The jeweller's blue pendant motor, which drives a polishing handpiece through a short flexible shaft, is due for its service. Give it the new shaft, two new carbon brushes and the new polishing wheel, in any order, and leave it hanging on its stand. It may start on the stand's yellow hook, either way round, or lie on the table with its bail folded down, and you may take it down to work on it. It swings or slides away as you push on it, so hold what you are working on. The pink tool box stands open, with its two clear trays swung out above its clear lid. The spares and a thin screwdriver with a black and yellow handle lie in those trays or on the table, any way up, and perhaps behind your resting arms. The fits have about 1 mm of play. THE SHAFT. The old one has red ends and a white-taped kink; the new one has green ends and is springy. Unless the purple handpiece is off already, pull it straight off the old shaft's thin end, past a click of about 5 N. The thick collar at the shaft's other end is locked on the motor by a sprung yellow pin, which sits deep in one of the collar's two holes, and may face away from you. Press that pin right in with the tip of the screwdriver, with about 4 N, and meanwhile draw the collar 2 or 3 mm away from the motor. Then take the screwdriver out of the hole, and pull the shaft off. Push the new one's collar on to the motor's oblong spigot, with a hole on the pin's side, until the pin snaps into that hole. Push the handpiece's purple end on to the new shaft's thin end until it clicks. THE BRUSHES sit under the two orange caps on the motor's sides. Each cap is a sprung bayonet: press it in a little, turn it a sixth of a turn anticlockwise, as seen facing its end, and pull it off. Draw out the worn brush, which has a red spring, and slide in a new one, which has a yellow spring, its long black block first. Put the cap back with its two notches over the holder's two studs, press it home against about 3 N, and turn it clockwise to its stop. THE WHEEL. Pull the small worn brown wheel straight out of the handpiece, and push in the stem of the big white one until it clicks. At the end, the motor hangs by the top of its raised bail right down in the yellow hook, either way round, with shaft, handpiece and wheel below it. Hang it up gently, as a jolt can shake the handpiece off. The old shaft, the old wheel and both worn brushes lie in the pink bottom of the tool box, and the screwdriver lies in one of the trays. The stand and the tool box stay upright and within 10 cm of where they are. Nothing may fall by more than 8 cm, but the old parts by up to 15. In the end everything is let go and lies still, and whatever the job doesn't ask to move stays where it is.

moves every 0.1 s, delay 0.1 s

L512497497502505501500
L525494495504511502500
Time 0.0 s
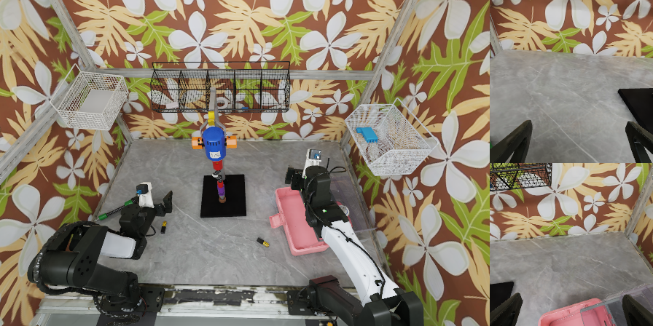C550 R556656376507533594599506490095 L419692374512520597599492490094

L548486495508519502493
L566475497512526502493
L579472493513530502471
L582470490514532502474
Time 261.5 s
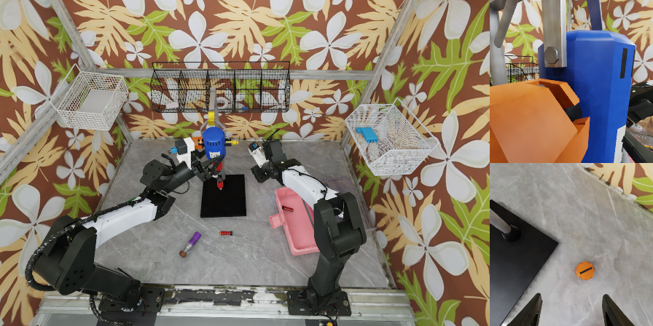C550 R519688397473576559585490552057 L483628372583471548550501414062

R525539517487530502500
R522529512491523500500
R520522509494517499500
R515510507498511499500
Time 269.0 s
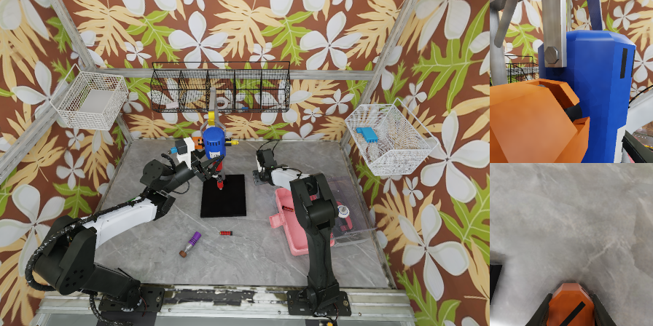C550 R523715408487582556597499523036 L483628372583471548550501414062

R500459498
R498457503503500502490
R497461505504500502490
R498477503503500502490
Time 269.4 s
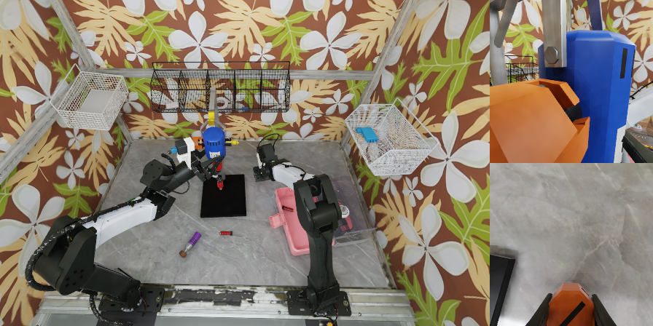C550 R523708407488583555597499523036 L483628372583471548550501414062

R498489503
R499495502
R498495503
R498495502
R498495502
R498495502
R498495502
R499495503
R499495503
R498495502
R498495502
R498495502
R498495502
R498495502
R499495502
R494484501503503510490
R489472499505506519490
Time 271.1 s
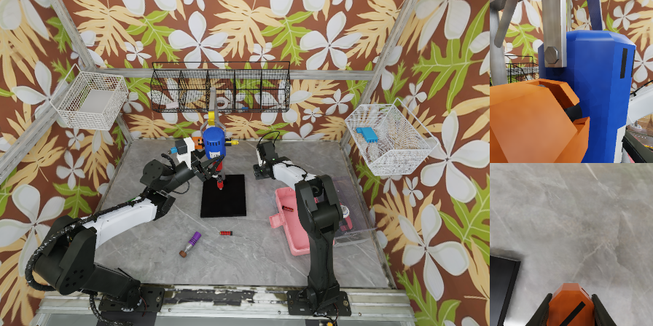C550 R523705408487582556597500523036 L483628372583471548550501414062

R484450491506509532490
R479432486508510543490
R477415480508509551490
R475405476508507556490
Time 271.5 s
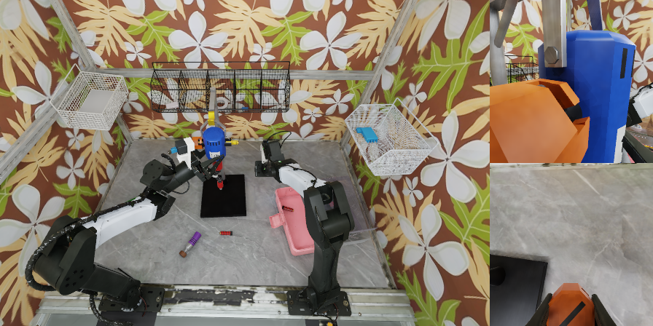C550 R520692404472573562596524515036 L483628372583471548550501414062

R475403472508503557490
R476404468507499557490
R478407465507493554490
R480408463507489551490
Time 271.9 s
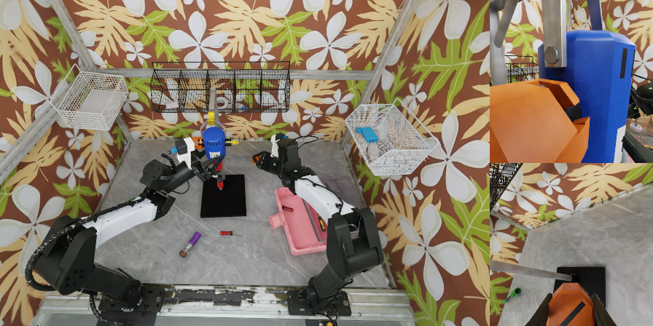C550 R516667396448547571576563513036 L483628372583471548550501414062

R484410460508486547490
R486411457509484544490
R488419457509482538490
R489426459509482533490
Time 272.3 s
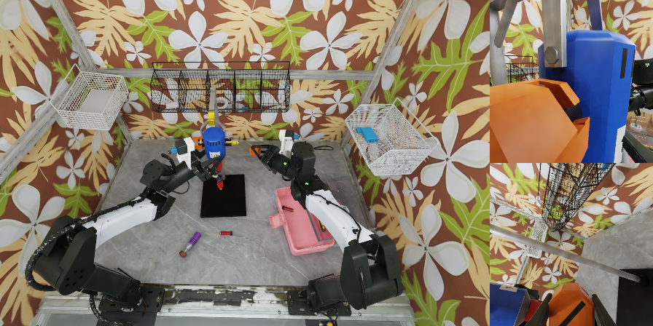C550 R511638383427507568533591526036 L483628372583471548550501414062

R489443466507484526490
R490456472505486521490
R487474484503490514490
R483487493501494510490
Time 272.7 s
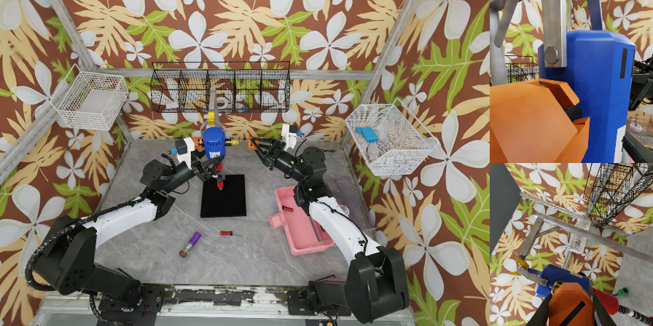C550 R508621373420483557505593536036 L483628372583471548550501414062

R479491499501497506490
R478492505501499504490
R485495509501501503490
R493493510501502502490
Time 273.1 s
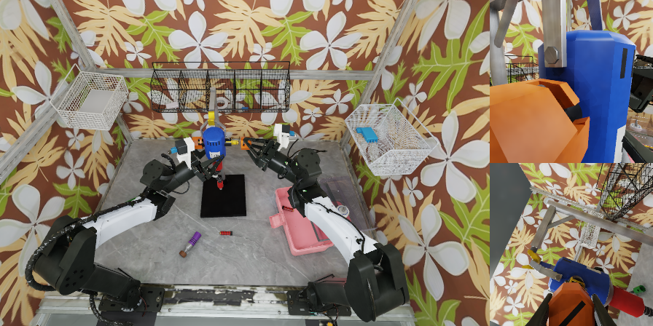C550 R502618370418478552498593536036 L483628372583471548550501414062

R498499507500502500490
R498505505498501499490
R498506505
R498506505
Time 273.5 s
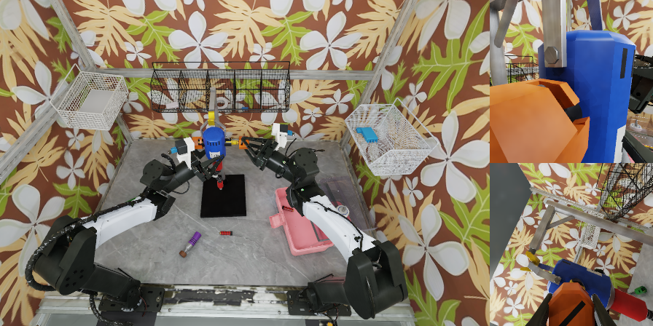C550 R501618371418478552498593536036 L483628372583471548550501414062

R498505505
R498504505
R498504505
R498504505
R498504505
R498504505
R498504505
R498503505
R498503504
R499501502
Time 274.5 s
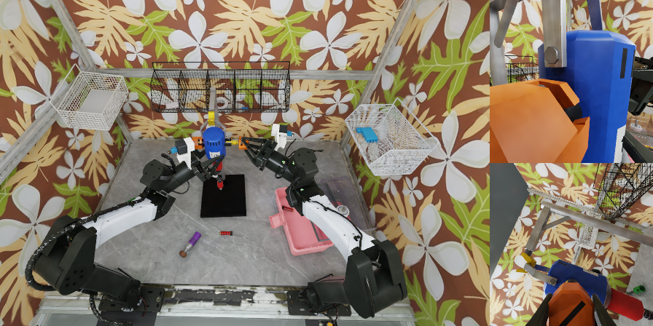C550 R501620372418479553498594534036 L483628372583471548550501414062

hold
R499498500
R499498500
hold
R499498500
R499498500
R499498500
hold
R500498501
R496500502500502502490
R492502503500503505490
R493502503500503505490
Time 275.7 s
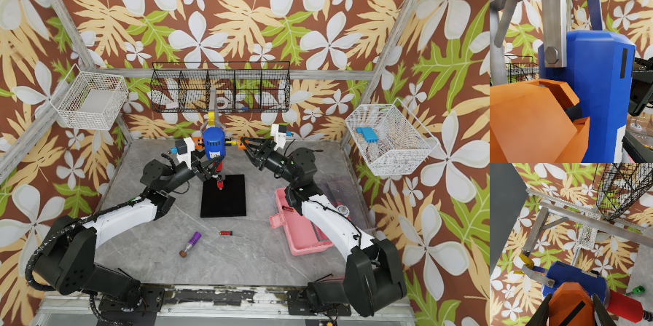C550 R500620372418479554498594534036 L483628372583471548550501414062

R495502502500502505490
R497502500500502504490
R496503498499501504490
R495505497499500503490
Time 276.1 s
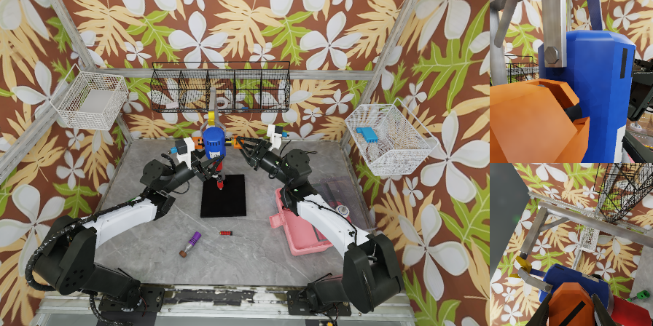C550 R498620373420477555497594534036 L483628372583471548550501414062

R498504498
R501502498499500501490
R502502498
R502502498
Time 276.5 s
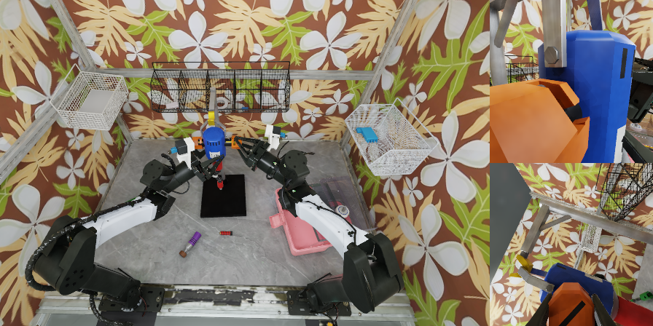C550 R496619372420476555496594535036 L483628372583471548550501414062

R502502497
R502502497
R502502498
R502502498
R502502498
R502502498
R502502498
R502502498
R502501498
R502499498
R501499498
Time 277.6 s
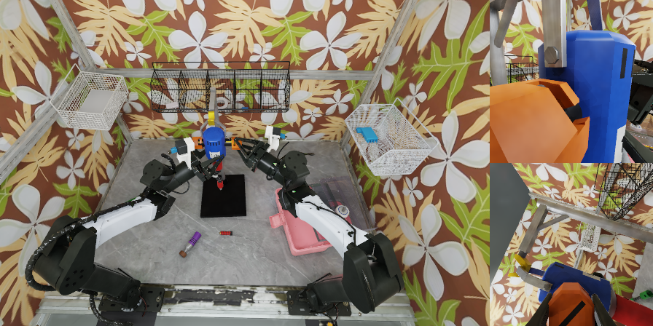C550 R496620372420476555495594533036 L483628372583471548550501414062

R501499498
hold
hold
R500498499
